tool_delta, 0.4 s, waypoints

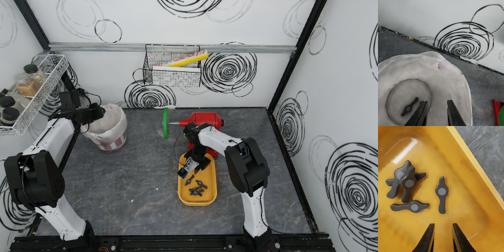R 29 823 429, -15 97 -17, -77 -1 64, 23. L -400 658 639, 13 61 78, 90 -40 16, 26. Camera 883, 1 76 64, 100 -1 0

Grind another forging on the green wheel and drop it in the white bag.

R499500529501503495501 L500500499499500500501
